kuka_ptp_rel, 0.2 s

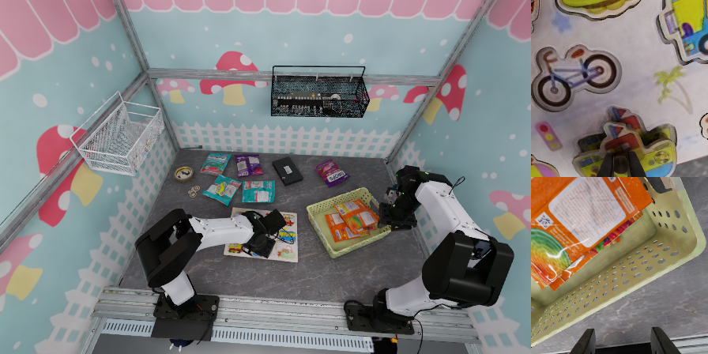R joints -11 89 74 -76 0 -1, 261 -354 144, -2 0 -100, -17 -98 1, 43. L joints -51 94 52 -38 -6 -25, 204 82 29, 18 -6 -98, -42 -91 -2, 11. Camera -117 55 833, 64 3 -77, 6 -100 1

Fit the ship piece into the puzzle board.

R: GRIP(44.1)
L: PTP_REL {A1 -0.04, A2 -0.06, A3 -1.40, A4 2.53, A5 -0.22, A6 0.02}
L: GRIP(6.1)
